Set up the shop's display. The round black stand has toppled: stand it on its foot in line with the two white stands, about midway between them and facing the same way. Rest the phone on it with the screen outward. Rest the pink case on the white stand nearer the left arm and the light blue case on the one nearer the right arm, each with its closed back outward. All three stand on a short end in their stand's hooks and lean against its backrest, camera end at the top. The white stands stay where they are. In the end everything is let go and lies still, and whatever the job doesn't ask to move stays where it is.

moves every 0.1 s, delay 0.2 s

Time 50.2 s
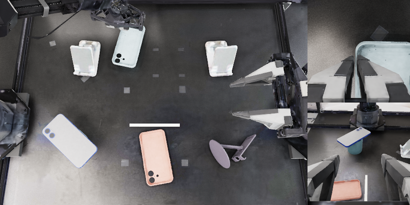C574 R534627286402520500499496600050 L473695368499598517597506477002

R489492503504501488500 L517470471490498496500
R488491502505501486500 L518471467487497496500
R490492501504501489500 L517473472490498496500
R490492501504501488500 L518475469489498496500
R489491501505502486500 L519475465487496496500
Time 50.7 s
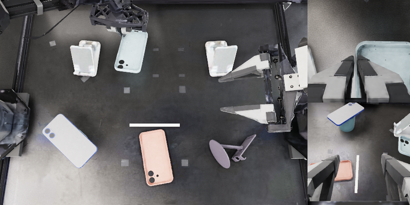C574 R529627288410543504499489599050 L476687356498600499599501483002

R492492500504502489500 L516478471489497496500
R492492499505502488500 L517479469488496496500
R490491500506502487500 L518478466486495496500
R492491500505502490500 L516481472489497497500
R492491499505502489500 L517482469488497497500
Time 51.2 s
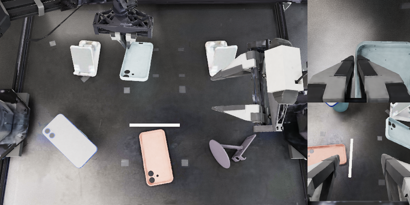C574 R525626289422561510499482598050 L480682343501598479599497489002

R492491499505503487500 L518482464485496498500
R494491499504503490500 L516485471488497498500
R494492499505503489500 L517487469487497498500
R492492498506504487500 L518486465484496498500
R494492498505503490500 L516488472487498498500
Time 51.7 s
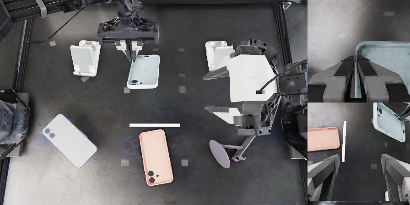C574 R522626289436575518498475597050 L485677331503592461600495496002

R495492498505503489500 L517487469486498498500
R494491498507504487500 L519486466484496499500
R493493497508505484500 L521483460481495499500
R494493495509505484500 L522482458480495499500
R494494496509505484500 L516486471486498498500
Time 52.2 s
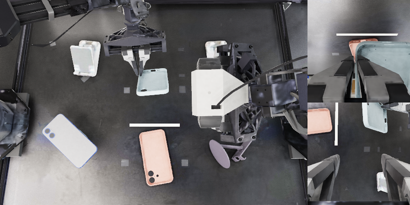C574 R519626288456585529497467594050 L490674318507581441600495504002

R495494496509506484500 L511490485493500498500
R495497497509506484500 L507492494498500498500
R494499497509505484500 L505494496
R492502499508504487500 L505493496
R491504501507504490500 L505494496
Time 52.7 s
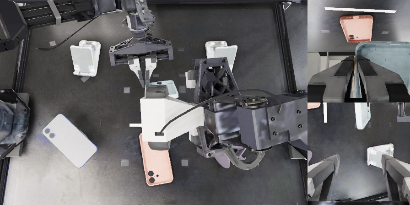C574 R516628286484589543493455589050 L493672310508572431600496508002

R494500502504503495500 L504494496
R498499503503502498500 L502496497
R500498505502501500500 L501497499
R500499506502501500500 L501497500
R500499506 L501498500
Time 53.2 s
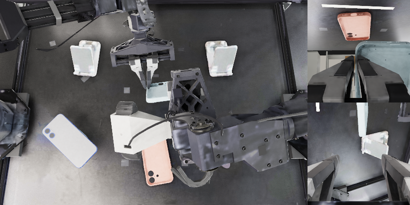C574 R513633286499586550489450586050 L494671309509571430600495508002

R501500507502501500500
R502500507502501499500
R502501508
R502499507
R502496507
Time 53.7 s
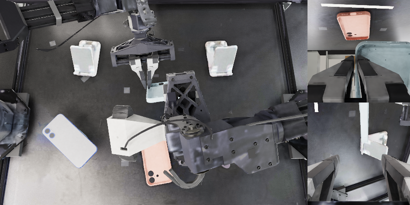C574 R512636287501586552488449585050 L494671309509571430600495508002

R503494505
R503493505
R503493505
R503493505
R503493504
R503493503
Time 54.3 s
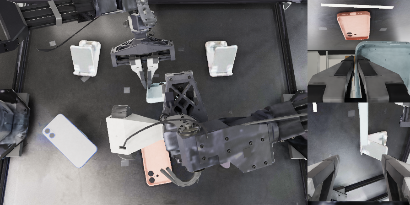C574 R512637288502585552488448585050 L494671309509571430600495508002

R503494502
R502495501
R501497501
hold
hold
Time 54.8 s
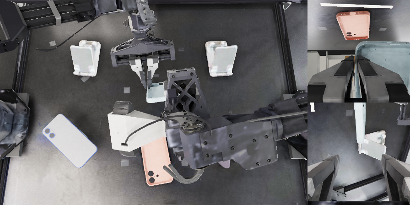C574 R512636289502585553489448585050 L494671309509571430600495508002

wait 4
R499510506500500500488
R498518511500500500488
R497522513499499500493
R498514509
R500512506
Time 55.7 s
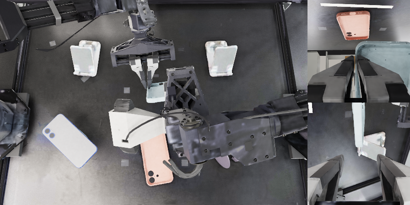C574 R512639291501585553488448585039 L494671309509571430600495508002

R501512505
R501513505
R501511504500500499500
R501508503
R502508503
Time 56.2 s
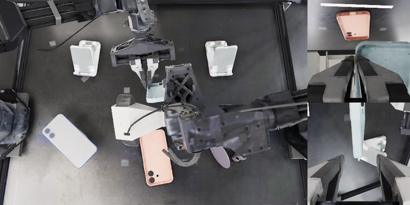C574 R512644294501585552487448585038 L494671309509571430600495508002

R502509503500500499500
R502509504
R501508503
R501505502
R501503500
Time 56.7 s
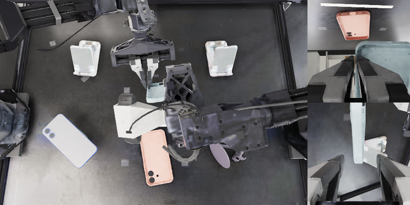C574 R513647296502585552486448584038 L494671309509571430600495508002

hold
hold
hold
hold
R500500499500501500462
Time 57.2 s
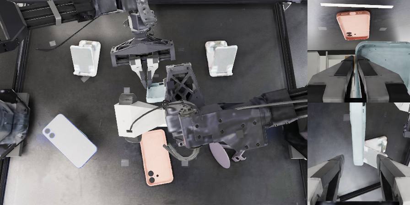C574 R513648296502585552486448585038 L494671309509571430600495508002

R500501500500501499462
R500500500500500499477
R499500500500500500490
R499500500500500499490
R499500500500500499490
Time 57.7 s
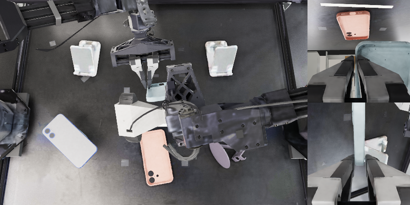C574 R513648296502585552487448585011 L494671309509571430600495508002

hold
hold
hold
hold
hold
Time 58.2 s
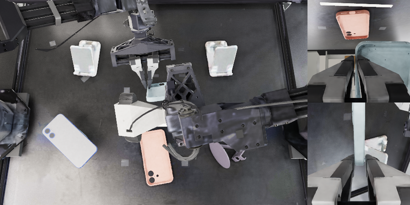C574 R513648296502585552487448585011 L495670309510571430600494508002

L500500500500500500516
L499500500500500500516
L500500500500500500511
hold
hold
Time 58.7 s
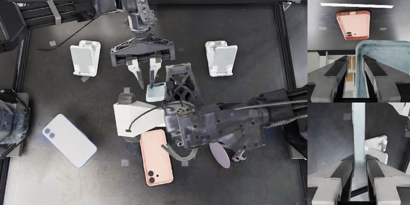C574 R513648296503585552487448585011 L494671309509571431600495508016

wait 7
L497493507499501500500
L494487514499501501500
L495482522
L497481529
L497478523502498499500
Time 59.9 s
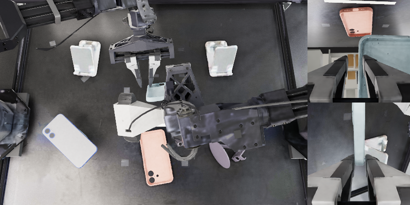C574 R513648296503585552487448585011 L493668311508570429600496506017

L496477515503498497500
R506501509495501500490 L491472500505498495532
R512501519490502499490 L486467491507498493532
R512500521491502499490 L487475489506498495519
R516498521490503500490 L485481484505498496500
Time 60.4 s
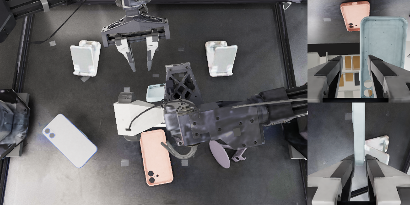C574 R514649297504587549486451586011 L491657316512573432599491508038

R519499518489502500490 L482482477505499496500
R522499518487501499490 L480479473505499495500
R516498514491501500490 L486487481503500497500
R517499513490502500490 L484490481503499497500
R520500512488501500490 L481489478504499496500
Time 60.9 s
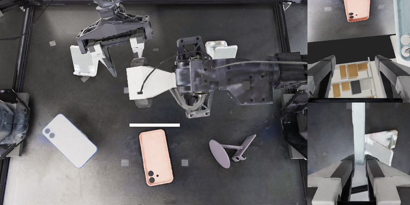C574 R520650306507593535488466593011 L483645309521576439598481510048

R524501516486502499490 L478485473505499495500
R518500513490502500490 L485491479503500497500
R518501512490502500490 L485494480503499497500
R521503511488500500490 L481494478503498496500
R526503515486501500490 L477489473504499495500
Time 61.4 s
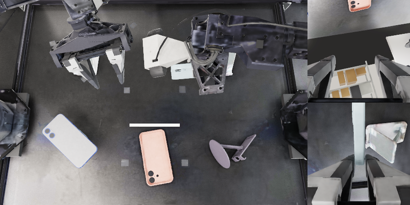C574 R528650313510598519490482598011 L475638299528578444596473510048

R519502511490502500490 L485495481503499497500
R519503510490502500490 L484497482502499497500
R522504509488501500490 L480496481503499496500
R527505513486502500490 L475493476503499495500
R520503510489502500490 L484498483502500498500
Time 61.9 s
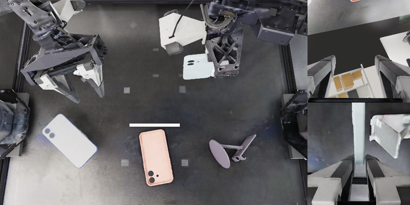C574 R536651319510599503491498600011 L466631290536578448593464511048

R520504509489502501490 L483499484502500497500
R522506509487501501490 L479499483503499496500
R527507512486501502490 L474496478503499495500
R520505509490502501490 L484500485502499497500
R518507509489502502490 L495507494
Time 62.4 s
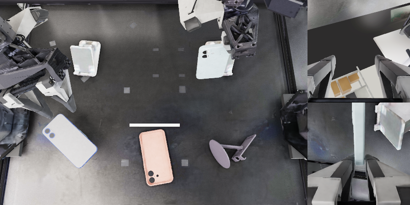C574 R546653325510599486493515599011 L455625281545575453588454511048

R518510510487500502490 L503510500
R520512513486501502490 L505511502500500504500
R515511508490502500490 L506511502500501504500
R509511505492501500490 L505511502500500504500
R505512504493499500490 L506510502500500504500
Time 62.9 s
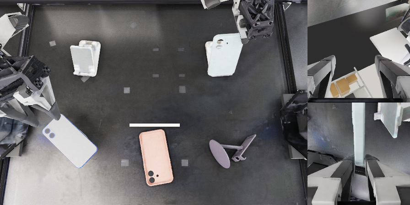C574 R554656332507596472495529596011 L451623278549574454586450511048

R505512506494499501490 L505508501
R504510506495500501490 L503505500
R503508505495500501490 L501502500
R502508503495500500490
R501507503496500500490
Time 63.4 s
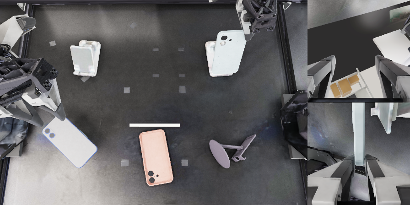C574 R557659336506594466494534594011 L452626278546576454588453511048

R500505504496500501490
R500504504497500502490
R499503502
R498502500
R497501499
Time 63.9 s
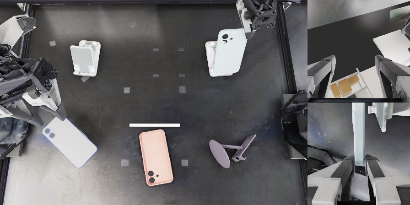C574 R559661338507593463495538592011 L452626278546576454588453511048

R497501498
R497501498
R498500499
hold
hold
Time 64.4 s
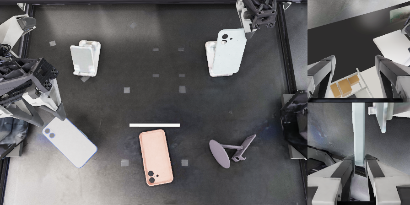C574 R558661338506592462494539592011 L452626278546576454588453511048

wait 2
R500502502
R500503505
R500503506
R501503507
R500504507
R500503507
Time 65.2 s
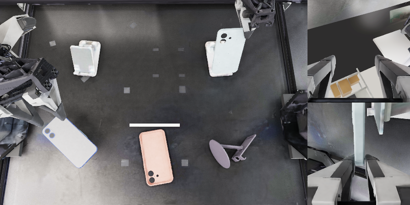C574 R558662339506592461494540592011 L452626278546576454588453511048

R500504507
R500504507
R501504506
R501505506501499499490
R501506506
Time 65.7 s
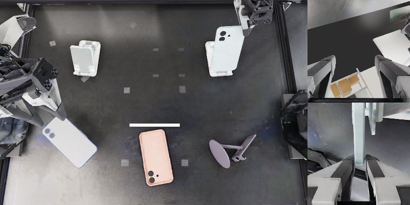C574 R558664342505592461494540592011 L452626278546576454588453511048

R500505504
R501506502
R500507501
R501508501
R502509498
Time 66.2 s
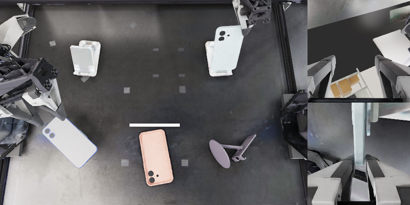C574 R558666343506592461493540592011 L452626278546576454588453511048

R503510496500499500490
R503508497
R503507497
R502507496
R500500500
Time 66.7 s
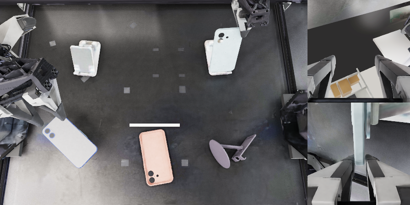C574 R558668343505592461493539592011 L452626278546576454588453511048

R500500500500500500490
hold
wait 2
R499500499500500500534
R500500499500500500534
R500500499500500500526
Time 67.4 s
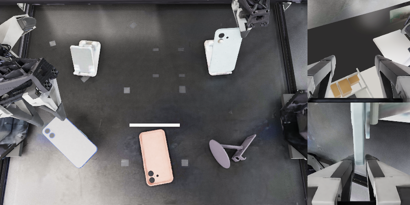C574 R558669343505592461493539592014 L452626278546576454588453511048

R500500500500500500506
hold
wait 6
R501489503 L512509501500500502500
R501478507499500499500 L524518502500500504500
R500472512500500500506 L531524502499500506500
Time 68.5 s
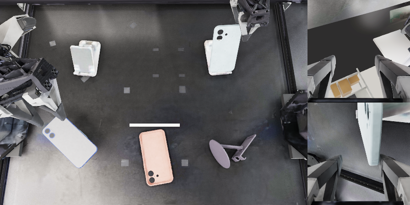C574 R558669343505592461493539592043 L453626278546576454588454511048

R499473515501501500506 L533524502500500506500
R498477514 L530522501500501506500
R499486510 L529523500500501506500
R500494506 L529524500500501506500
R501499504 L529525500500500506500
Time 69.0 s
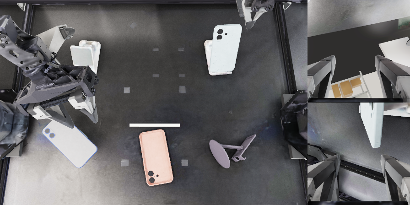C574 R557658347505592461492540591049 L465638279537580453593464512048

R501500503 L528525500500500506500
R501500502 L528525500499500506500
R501500502 L528524500499500506500
L528525499499500505500
L528525498500500505500
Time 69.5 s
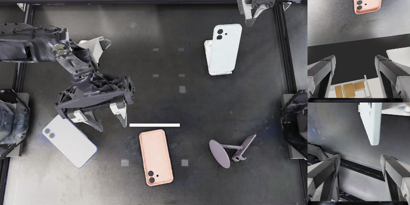C574 R557657348505592461492539592049 L478651280527583452596476512049

L527525498500499505500
L526525498500499505500
L526525498500500505500
L525524499500500504500
L525524498499500504500
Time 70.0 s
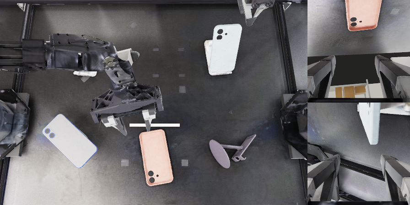C574 R557657348505592461493539592049 L490665279518585451598487513049

L525525497499499504500
L523522498500499503500
L516512497
L514508497500500500500
L513506498500499500500
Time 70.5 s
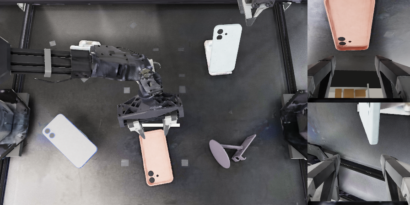C574 R557657348505592461493539592049 L499680279510586450599496514049

L512506499500499500500
L510502498
L510500498500500499500
L509498498
L507497498500500499500
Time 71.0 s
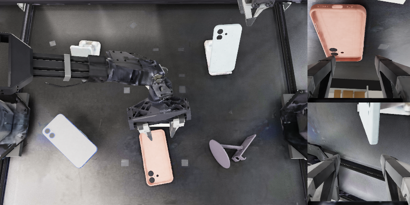C574 R557657348505592461493539592049 L504687279508586450599499515049

L507496498
L507496498500500499500
L507495497
L505492498
L503490498
